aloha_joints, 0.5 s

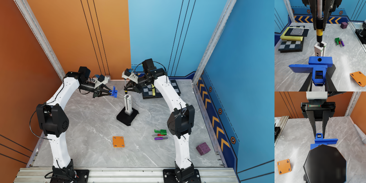R joints 22 121 126 -60 -53 -48, 411 0 289, 3 86 -50, 100 -4 -1, 15. L joints -7 119 114 -72 64 75, 409 104 252, -1 -91 -42, -100 1 2, 21. Camera -126 -66 896, 64 0 -77, 0 -100 0
[-0.120, 2.077, 1.987, -1.252, 1.120, 1.301, 0.23, 0.378, 2.110, 2.194, -1.049, -0.916, -0.840, 0.17]

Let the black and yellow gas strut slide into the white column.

[-0.120, 2.077, 1.987, -1.252, 1.120, 1.301, 0.09, 0.368, 2.020, 1.986, -0.899, -0.902, -0.823, 0.01]
